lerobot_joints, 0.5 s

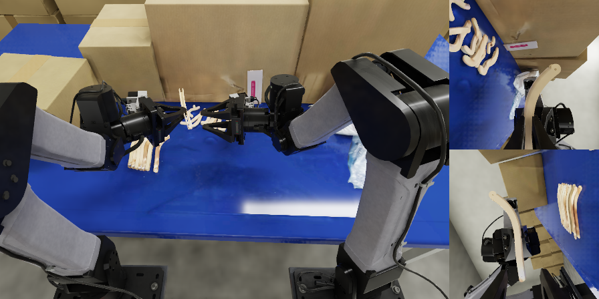R joints 19 110 44 53 -64 90, 333 52 139, 10 99 -9, -23 -6 -97, 37. L joints 3 90 27 44 53 -77, 355 117 140, 60 -77 -20, 16 -14 98, 9. Camera -75 3 562, 60 1 -80, 1 -100 -1
{"right_j1.pos": 19.2, "right_j2.pos": 110.4, "right_j3.pos": 44.3, "right_j4.pos": 52.7, "right_j5.pos": -64.4, "right_j6.pos": 89.9, "right_grip.pos": 40, "left_j1.pos": 2.8, "left_j2.pos": 89.6, "left_j3.pos": 27.1, "left_j4.pos": 44.3, "left_j5.pos": 53.5, "left_j6.pos": -77.2, "left_grip.pos": 9}

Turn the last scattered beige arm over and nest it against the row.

{"right_j1.pos": 16.6, "right_j2.pos": 109.6, "right_j3.pos": 44.0, "right_j4.pos": 51.4, "right_j5.pos": -68.3, "right_j6.pos": 88.0, "right_grip.pos": 41, "left_j1.pos": 2.0, "left_j2.pos": 80.9, "left_j3.pos": 36.0, "left_j4.pos": -0.4, "left_j5.pos": 38.9, "left_j6.pos": -45.6, "left_grip.pos": 0}
